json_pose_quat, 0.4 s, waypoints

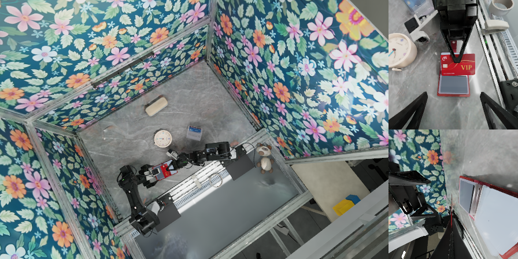R 162 122 71, 11 94 -32, -8 -31 -95, 0. L 183 207 107, -9 -63 -77, -99 16 -2, 94. Camera 51 -19 1388, 18 -12 -98, -54 -84 0
{"right": {"position": [0.162, 0.122, 0.071], "rotation": [0.585, -0.808, 0.066, -0.023], "gripper": 0.000}, "left": {"position": [0.183, 0.207, 0.107], "rotation": [0.254, 0.608, -0.717, 0.228], "gripper": 0.094}}

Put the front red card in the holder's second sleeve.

{"right": {"position": [0.172, 0.147, 0.088], "rotation": [0.627, -0.775, 0.060, -0.048]}, "left": {"position": [0.182, 0.206, 0.107], "rotation": [0.262, 0.609, -0.714, 0.226], "gripper": 0.095}}
